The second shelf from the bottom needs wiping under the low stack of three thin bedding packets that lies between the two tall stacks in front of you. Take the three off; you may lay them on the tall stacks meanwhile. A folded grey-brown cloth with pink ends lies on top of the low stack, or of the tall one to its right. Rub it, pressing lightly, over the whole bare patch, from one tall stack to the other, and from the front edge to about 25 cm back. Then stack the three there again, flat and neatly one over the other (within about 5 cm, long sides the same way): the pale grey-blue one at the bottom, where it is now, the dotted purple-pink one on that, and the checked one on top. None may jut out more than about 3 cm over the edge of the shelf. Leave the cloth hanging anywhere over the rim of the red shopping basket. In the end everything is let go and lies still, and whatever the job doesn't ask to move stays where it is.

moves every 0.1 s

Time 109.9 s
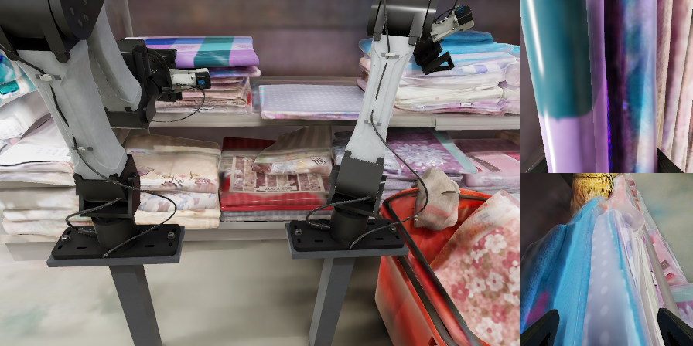C533 R625546473589536529505555417092 L447554443517492598506600508066

R494522505
R494522505
R494521505
R494521505497500501500
R494521505497500501500
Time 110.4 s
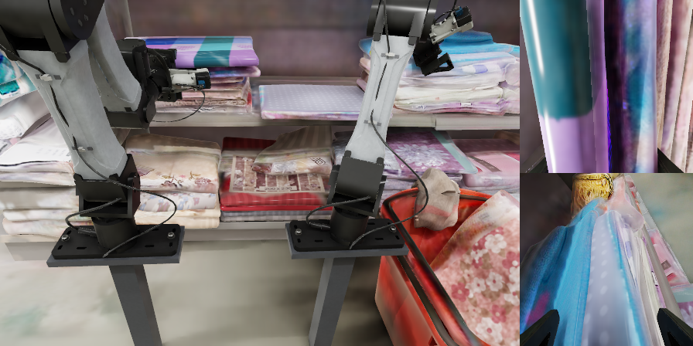C533 R625547473590534528505556418092 L447554443517492598506600508066

R494520505497499502500
R500500500500500500500
R500500500
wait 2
R497524502492497504500
R494547503485495508500
R492568504478493511500
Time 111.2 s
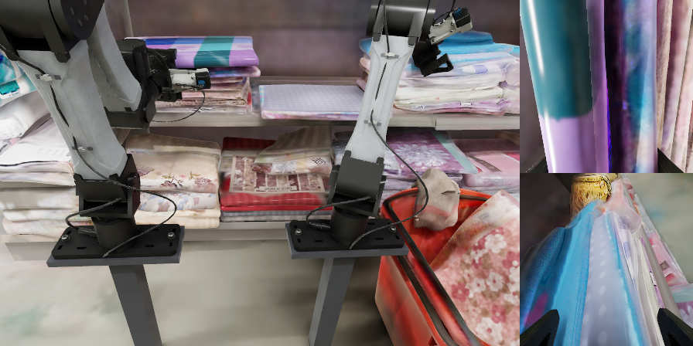C533 R625547473590534527503556417092 L447554443517492598506600508066

R490587505472491514500
R491586506474490514500
R491583506476490513500
R491578506478490512500
R490578505478490512500
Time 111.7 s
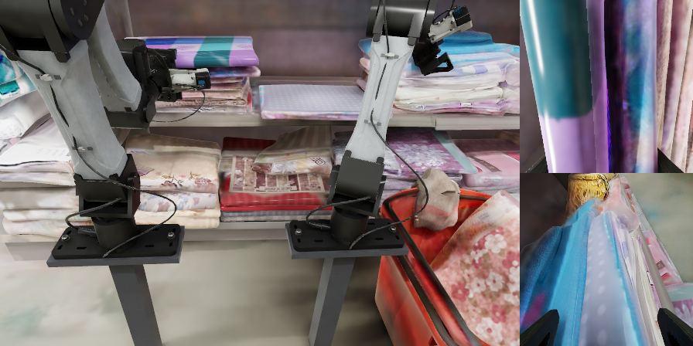C533 R625547473590536525502554416092 L447554443517492598506600508066

R490578505478490512500
R490577505478490512500
R490577505478490512500
R491577505478490512500
R495576493478492511500
R498575481478494511500
R502578470477496511500
R505573465477497510500
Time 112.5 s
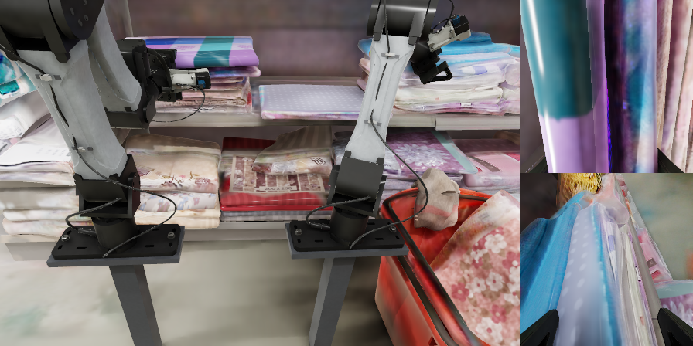C533 R624553470589539525502550414093 L447554443517492598506600508066

R510557461481500508500
R513555451479503507500
R516553440477507505500
R521551432476510504500
R526550426475514503500
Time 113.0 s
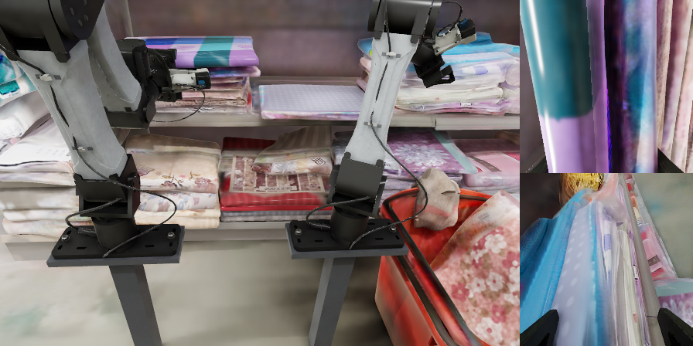C533 R624553465587539531506554416093 L447554443517492598506600508066

R530548420474517503500
R529549427475517503500
R527549434475517503500
R526550440475516503500
R526549443476516503500
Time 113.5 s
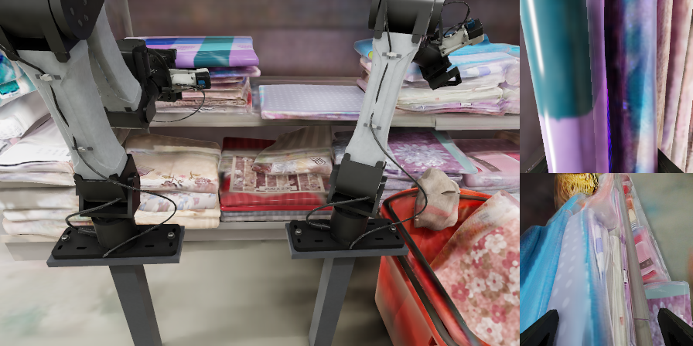C533 R625553460587539530506553415093 L447554443517492598506600508066

R525549443476516503500
R525549443476516503500
R525549443476516503500
R525549443476516503500
R519531458484513501500
R512513473491509500500
R506496487498506499500
R500481501504503498500
R499469487504503498500
R500457472503503498500
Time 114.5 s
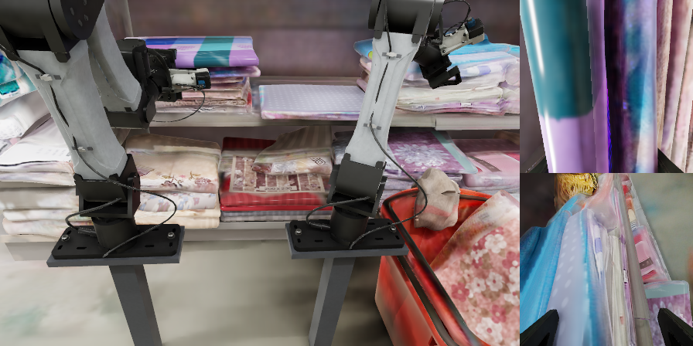C533 R624552459586540530505552415093 L447554443517492598506600508066

R501458473503503498500
R503462481505503496500
R505470488505503496500
R505475489504502497500
R505475489504502497500
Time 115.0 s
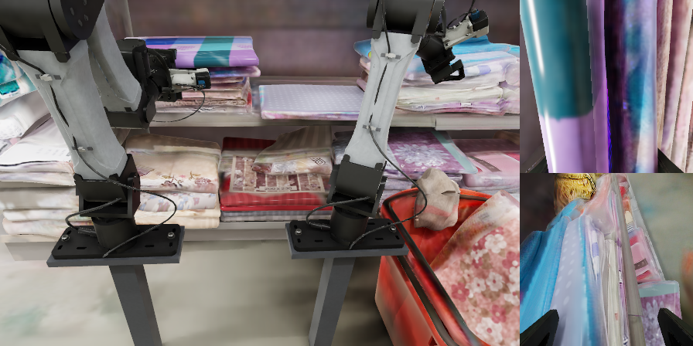C533 R623548456586541529504552415093 L447554443517492598506600508066

R505475489504502497500
R504477491504502497500
R502482495503501497500
R501490498
R502495500
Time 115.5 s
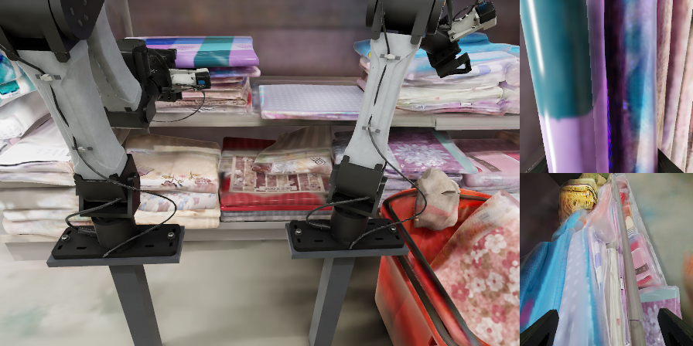C533 R624543454588538529505554416093 L447554443517492598506600508066

R502496500
R502496500
R501496500
R501496501
R501496501
R501497501
R500498501
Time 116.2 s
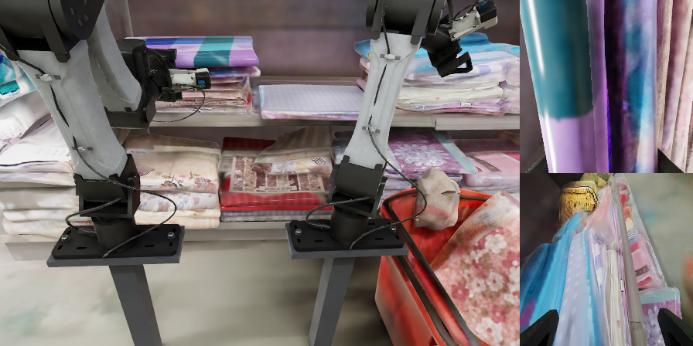C533 R624542453588538529505554416093 L447554443517492598506600508066

hold
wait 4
R494501497492490493500
R487501493485480486500
R479511486474471482500
R477518487468467480500
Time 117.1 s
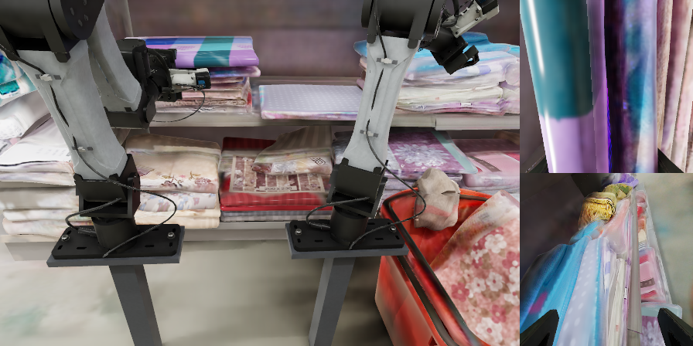C533 R622538450588524540526547415093 L447554443517492598506600508066

R475522492465464479500
R473524496464462478500
R470523499465461478500
R467521501466460477500
R462518507468459477500
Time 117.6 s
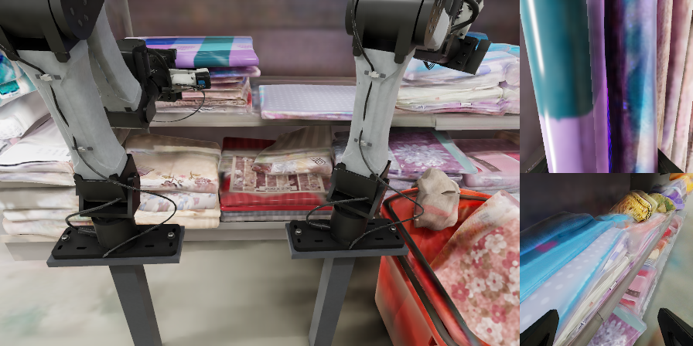C533 R615540443573521565566501425093 L447554443517492598506600508066

R458518511469458476500
R453519517469458477500
R450520520469458477500
R449516524472459477500
R450503528476460476500
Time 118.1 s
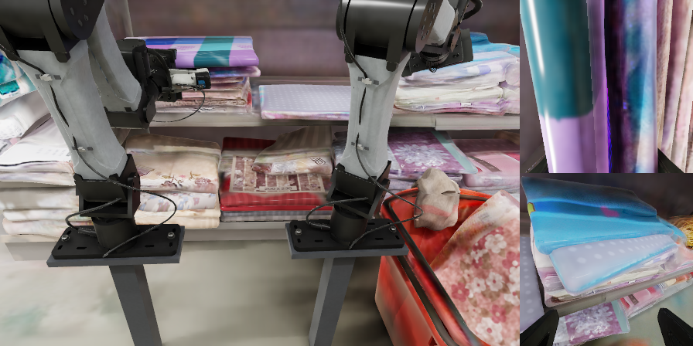C533 R601545446545534582586459470093 L447554443517492598506600508066

R454498534482465479500
R459502538485470482500
R470511541488479490500
R479517542491486495500
R484516544494492499500
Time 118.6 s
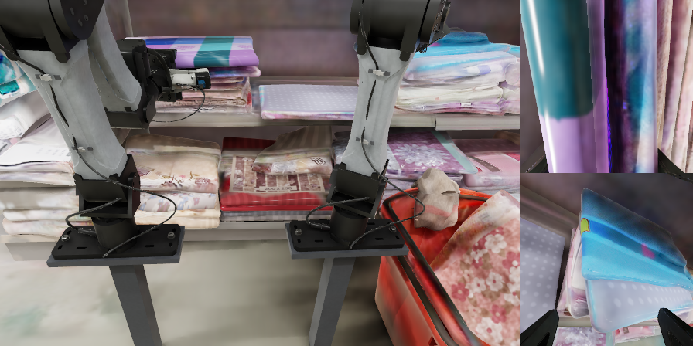C533 R591542460528539588580440501093 L447554443517492598506600508066

R487516544496495501500
R491514530497497502500
R494513516497499502500
R495511507498499503500
R494510506498499503500
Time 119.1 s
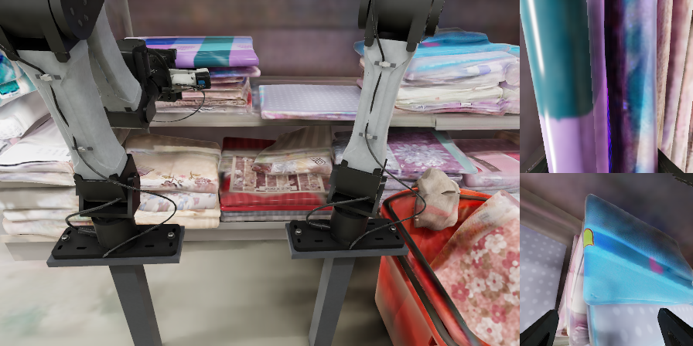C533 R590543468527540588579439503093 L447554443517492598506600508066

R493512506498498503500
R493512506498498503500
R494511505498498503500
R496508503499499503500
R497504501
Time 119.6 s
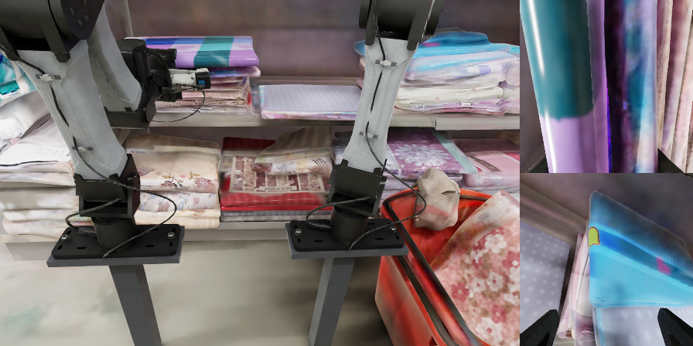C533 R589545469526542587580440505093 L447554443517492598506600508066

R498502501
R498502501
R498502500
R498501500
hold
hold
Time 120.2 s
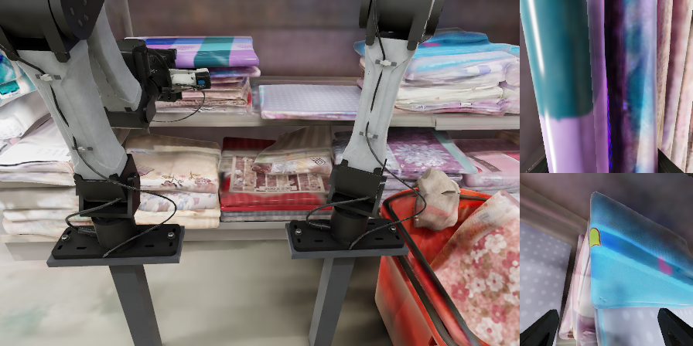C533 R588545469525542587581441505093 L447554443517492598506600508066

hold
hold
hold
R500504514
R501506529501499499500
R502507541
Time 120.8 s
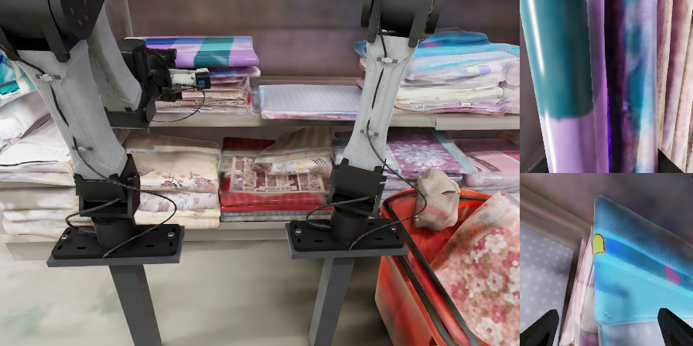C533 R587548475523542588581441507093 L447554443517492598506600508066

R505505542502500498500
R506501541502501498500
R507500541503502498500
R507503528502503498500
R507507514501503498500
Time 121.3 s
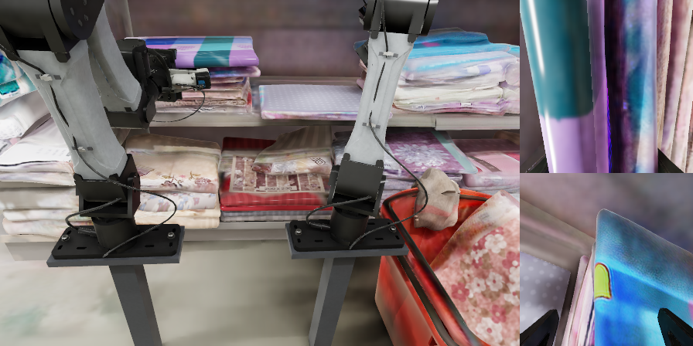C533 R587552491520541589580441509093 L447554443517492598506600508066

R508508504501503499500
R509507502501503498500
R507529496495504502500
R507552490489505505500
R507568486485506507500
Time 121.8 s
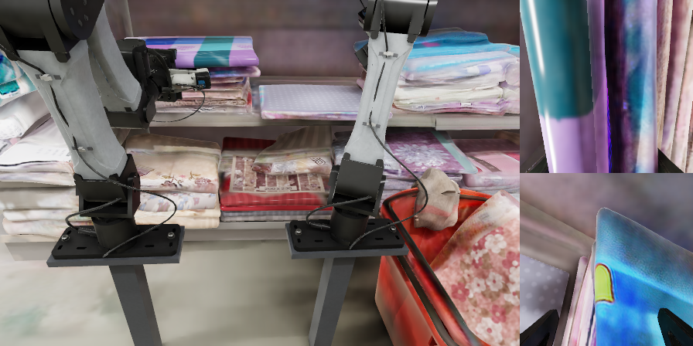C533 R587553492521539590580440507093 L447554443517492598506600508066

R507581483482506509500
R507599480478507512500
R506616477474508514500
R505613477474508514500
R505607477475507513500
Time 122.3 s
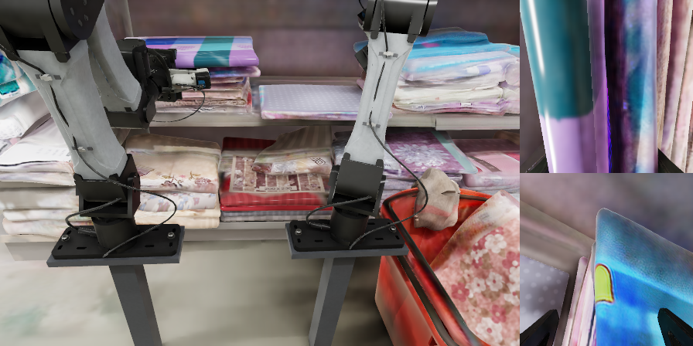C533 R587554492521538590580440507093 L447554443517492598506600508066

R505604477475507513500
R504604477475507513500
R505604477475508513500
R505604477475508513500
R505604477476507513500
R505604477475507513500
R506605475473510511500
R508606474472512510500
R510607473470515508500
R513607471468517507500
R518606464469517508500
R521606458471516509500
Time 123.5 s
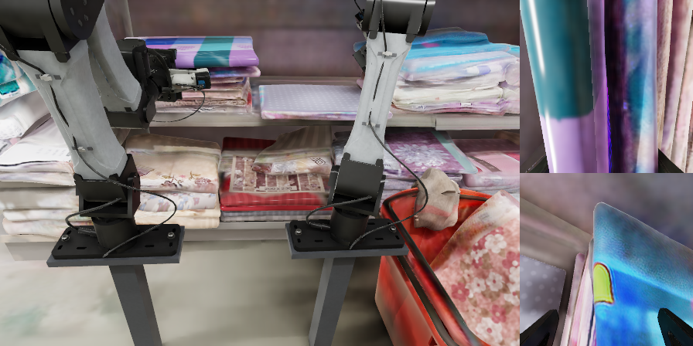C533 R587554492527540588578438504093 L447554443517491598506600508066

R524605452472516510500
R528610446470517511500
R532609440470518511500
R536608436470519511500
R540608434470521512500
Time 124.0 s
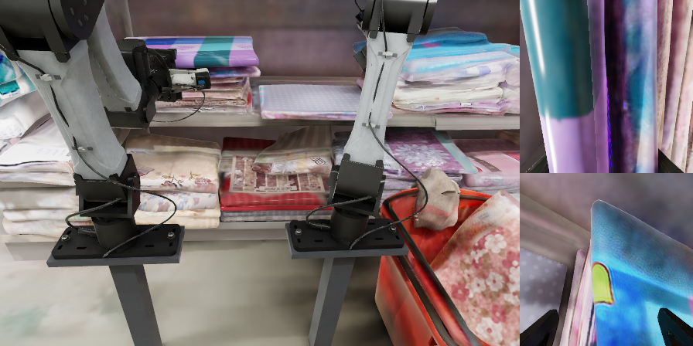C533 R587554489527539588578437505093 L447554443517491598506600508066

R545608433470522512500
R549608430470524511500
R552608428470526511500
R551608432470527511500
R551608436470527511500
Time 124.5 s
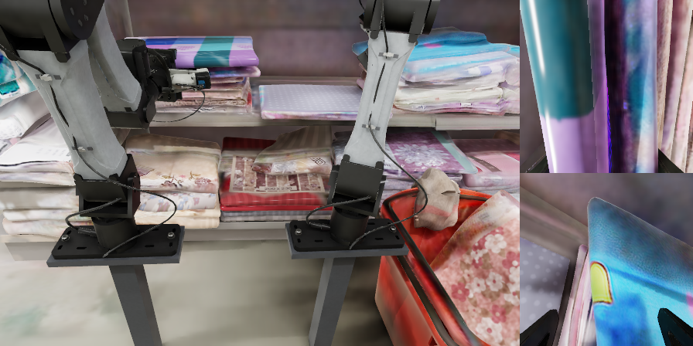C533 R588554484525539589578437506093 L447554443517491598506600508066

R550608440470527511500
R550608440470527511500
R550608441470528511500
R550608441470528511500
R550608441470528511500
R550608441470528511500
R536603449471522511500
R522598457473516511500
R509594464474511511500
R496590472476505511500
R492590467476506511500
R489590463475506511500
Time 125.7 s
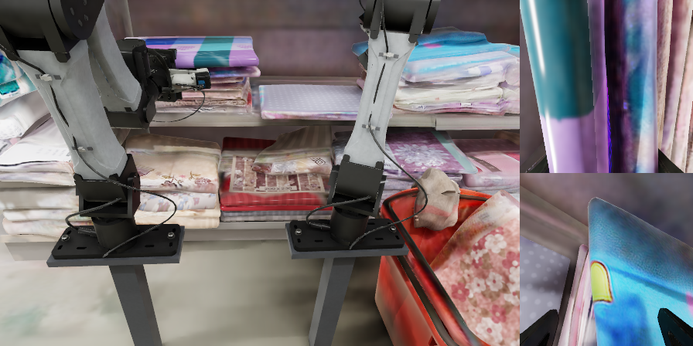C533 R587554484524539589577437507093 L447554443517491598506600508066

R487590459475506511500
R486590459475506511500
R484590459475506511500
R484590460476506511500
R483589461476506511500
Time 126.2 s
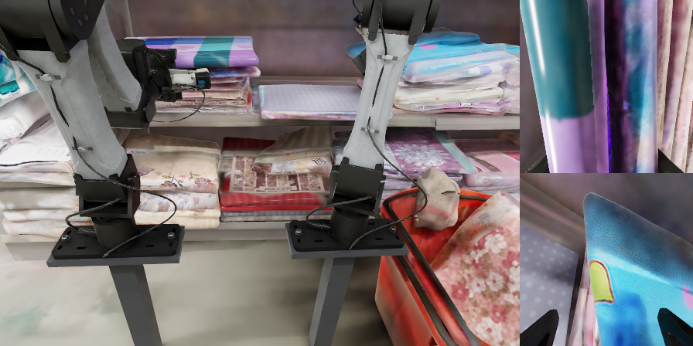C533 R583554478526539588577436506093 L447554443517491598506600508066

R482589461476505511500
R486588465476505512500
R491587468476505512500
R496586471476506512500
R496586472476505512500
R495585472476505512500
R495585472477505512500
R495585472477505512500
R495585472476505512500
R496557480482505509500
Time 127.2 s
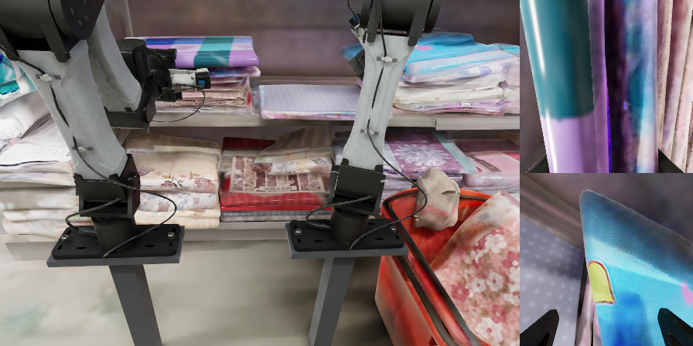C533 R580555476526540588576436506093 L447554443517491598506600508066

R497529488488505506500
R499503496494504503500
R501480504500504500500
R498484511500507486500
R495489518500511472500
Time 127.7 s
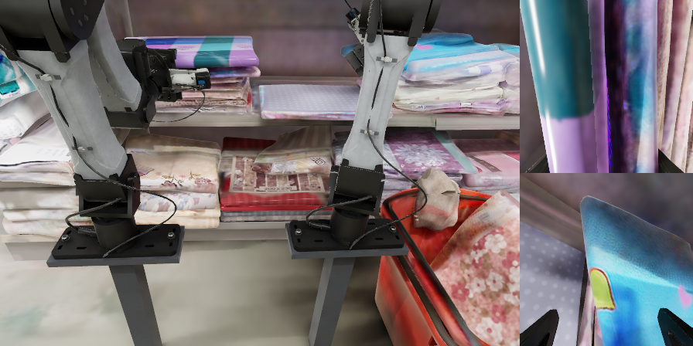C533 R577551478529540587574433506093 L447554443517491598506600508066

R496498521498515461500
R502507517494520456500
R509511512492523456500
R512513509491524456500
R517513509490522461481
